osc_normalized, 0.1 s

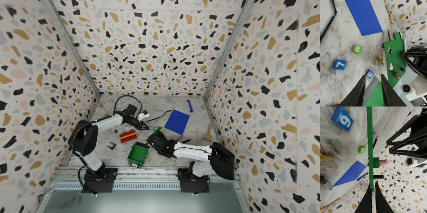R 244 -71 137, 87 9 -49, 37 55 75, 7. L 288 20 114, -6 -77 -63, -67 -44 60, 33. Camera -133 -52 872, 64 -3 -76, 0 -100 4

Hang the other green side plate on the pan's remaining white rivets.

[-0.025, 0.008, 0.012, 0.027, 0.022, -0.009, 0.99, 0.023, 0.044, -0.023, 0.006, -0.037, 0.007, 0.27]
